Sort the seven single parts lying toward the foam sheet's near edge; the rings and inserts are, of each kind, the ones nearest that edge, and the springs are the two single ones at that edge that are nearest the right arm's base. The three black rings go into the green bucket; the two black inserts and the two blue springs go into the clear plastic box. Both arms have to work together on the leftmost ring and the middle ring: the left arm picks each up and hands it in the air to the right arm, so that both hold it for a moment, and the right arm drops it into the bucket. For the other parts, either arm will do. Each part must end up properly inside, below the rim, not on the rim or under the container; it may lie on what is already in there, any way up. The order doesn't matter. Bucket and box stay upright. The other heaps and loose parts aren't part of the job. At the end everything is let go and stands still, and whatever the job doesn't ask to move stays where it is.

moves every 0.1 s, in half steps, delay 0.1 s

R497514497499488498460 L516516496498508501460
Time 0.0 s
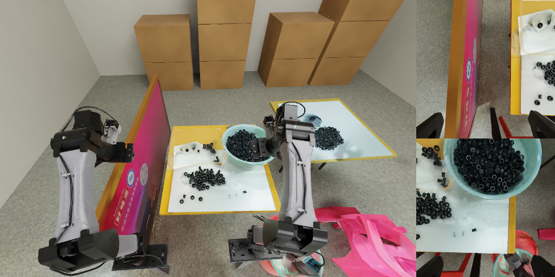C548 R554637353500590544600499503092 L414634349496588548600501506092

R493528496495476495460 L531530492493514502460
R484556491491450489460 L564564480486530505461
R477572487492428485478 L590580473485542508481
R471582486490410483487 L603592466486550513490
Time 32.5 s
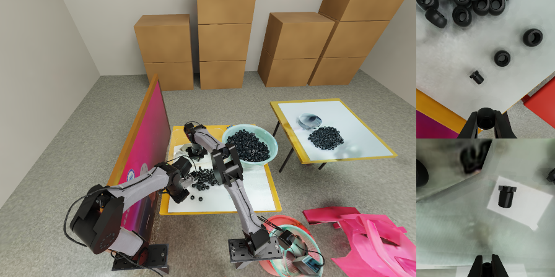C548 R484706395499599510598499521011 L465697334507600506569500427018

hold
hold
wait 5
R500496500499500502517
R500498500499500502517
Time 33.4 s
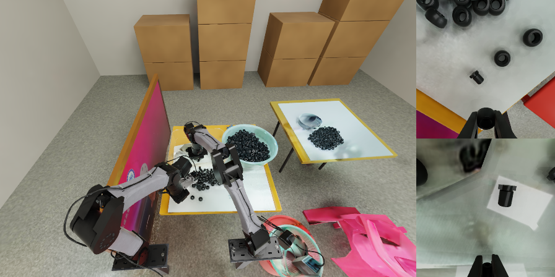C548 R484706395499599510598499521014 L465697334507600506569500427018

R500498500499500502510
hold
hold
hold
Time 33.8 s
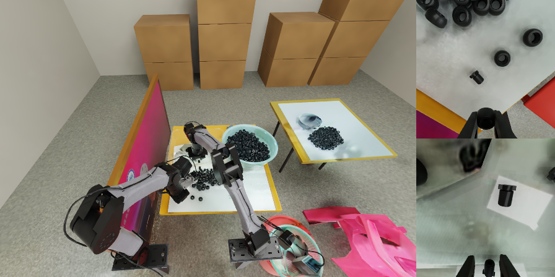C548 R484706395499599510598499521027 L465697334507600506569500427018

R499474502 L500478500
R499450502 L500458500
R507398496499502510500 L512418508506508487490
R516356494499504518500 L522384510511516474490
R553350465492506535500 L555390519515526459490
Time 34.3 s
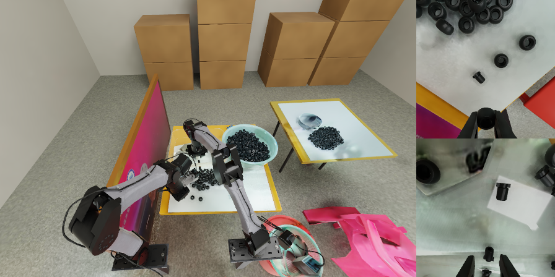C548 R483700394498600509598500521027 L467691336509599509568500427018

R589344446493510550500 L584412525516534448490
R624364424490512558500 L619454535516544442490
R624392424495510565500 L645476552520548433490
R614430425498506568500 L669486571529550425490
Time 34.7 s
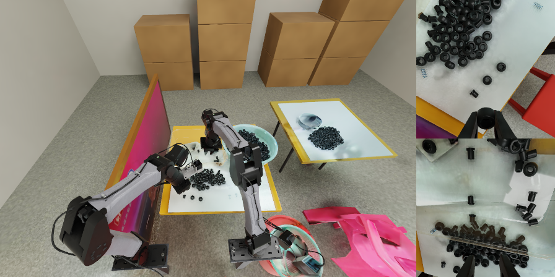C548 R501680384479598503597520509027 L477679340533593515556493418018

R604454425499502570500 L680496578532552422490
R598466423502500569500 L683502575535554418490
R593470424506498568500 L684502571535554416490
R557484435511492551500 L669496565536552421490
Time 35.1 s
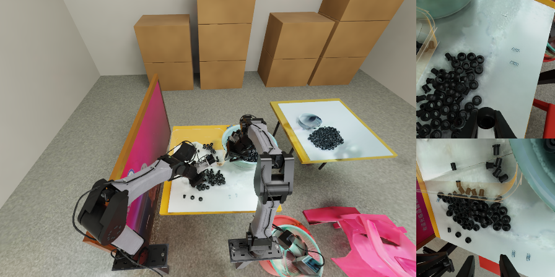C548 R524675370452588501588548496027 L499682351564576515535488407018

R522498444511488534500 L656486557537548425490
R485502465513484520500 L623472542531540438490
R474498482515488514500 L597458533529532448490
R481490501516492511500 L566448522523522461490
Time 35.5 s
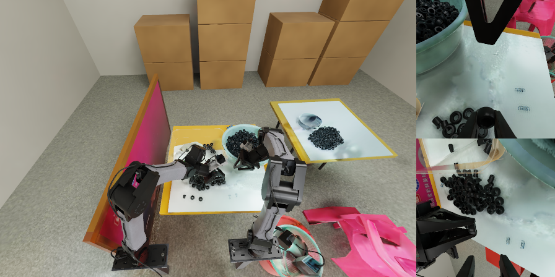C548 R531678361440580499580560495027 L518688359584554508515491402018

R485486508516494509500 L544454514518516472490
R486482513514494508500 L529470506509512482490
R487482511512496508500 L524482502506510487490
R487484509512496508500 L522488502503508488490
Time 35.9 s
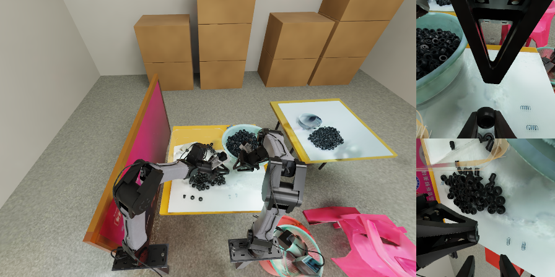C548 R531678360440580500580560496027 L522683361589545508510498401018

R487484509512496508500 L520490501503508490490
R488484507511496507500 L516494500502506492490
R491490504507496504500 L511494499501504496490
R493496502 L504496499
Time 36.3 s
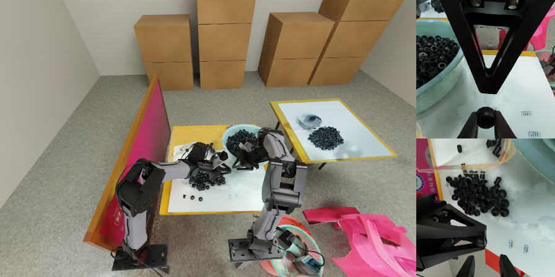C548 R530676361438578502578563500027 L524682361591541506507499400018

hold
hold
L498504499
L498504499
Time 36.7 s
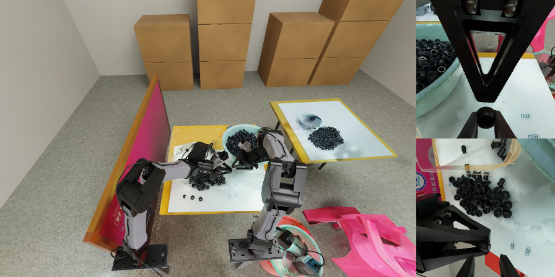C548 R529676361437577503577563502027 L525681361591540505506499400018

L498504499
L498504499
L498504499
L498504501
L498504499
L498504499
L498504499
L498504499
L498504499
L498504499
hold
L498504499
R490510499496496501500
R477520500491492502500
R475524499489492501500
R481530501489492501500
R491528504489496501500
R496524505491498502500
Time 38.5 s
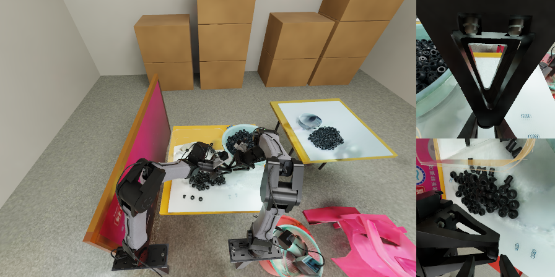C548 R525677361437577498577564504027 L525681361591540505506499400018

R498518506494500500500
R500516506494500500500
R500516506494500500500
R501516504494500500500
R501516504494500500500
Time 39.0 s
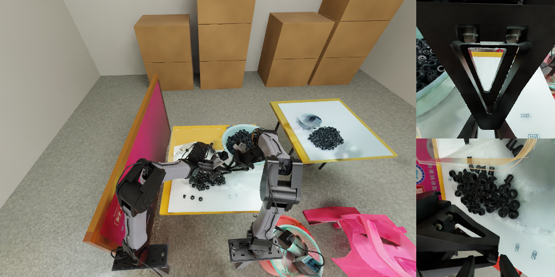C548 R525678361436577497577564504027 L525681361591541505506499400018

R501512504
R501506504
hold
hold
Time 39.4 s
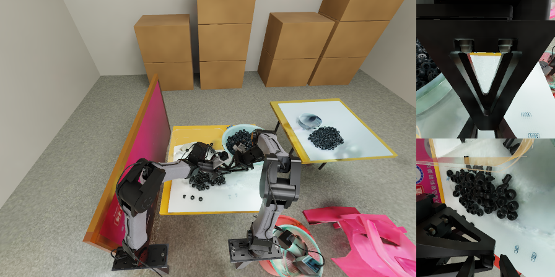C548 R525680361436577495577564502027 L525682361591541505507498400018

hold
hold
R502498501500500500495
R502498501500500500495
R502500499500500500491
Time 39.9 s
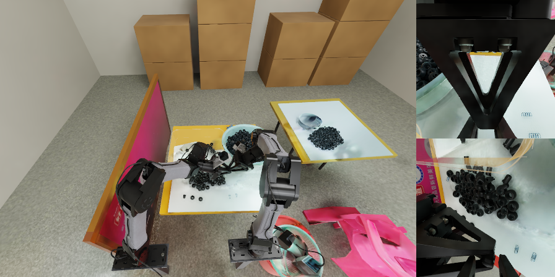C548 R525680361436577495577564502024 L525682362591542506507499400018

R502500499500500500491
R501502498500500500491
R502502499500500500493
R500500500499502502494
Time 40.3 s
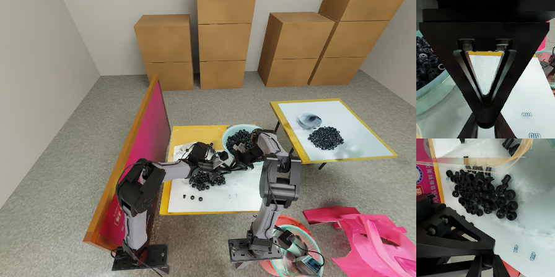C548 R525680361437577495577563503013 L525682362591541506507499400018

R498500499499502502495
R498500499499500502495
R498500499499500502495
R498500499499502502506
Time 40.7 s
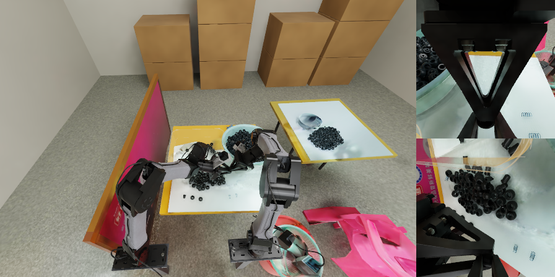C548 R525680361437577495577563503011 L525682361591541506507499400018

hold
hold
hold
L502498501501500498516
L502498499501502498516
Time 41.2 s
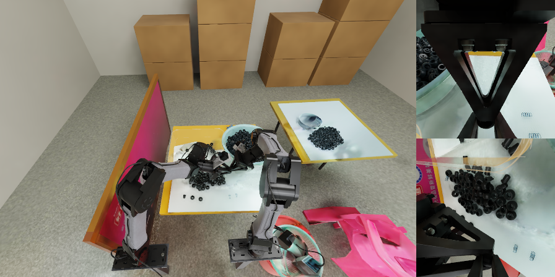C548 R525680361437577495577563503011 L525682361591541506507499400019

L500498500501500498514
hold
R501502496 L498504506
R501502496 L498504506
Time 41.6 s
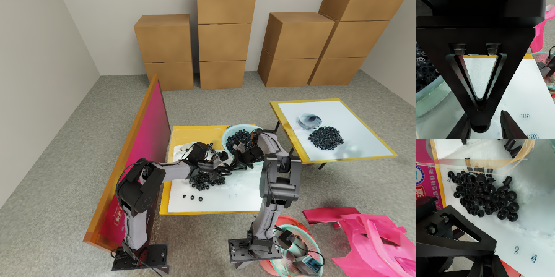C548 R524680362436576495576564503011 L525681361592540504505499400033

L477500502
L453498498
R512490501 L404502480497498532500
R523478508 L363490463500500562500
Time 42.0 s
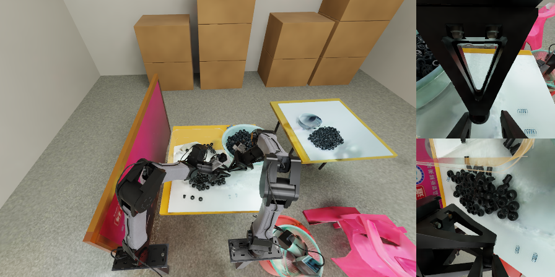C548 R524680361436576495576564502011 L522685359591542504506496400033

R551466547505516504500 L338488439500502591500
R578454588509532506500 L329502422501504610500
R588472624511548511500 L321548403495504625500
R584488641510560515500 L310586390488502636500
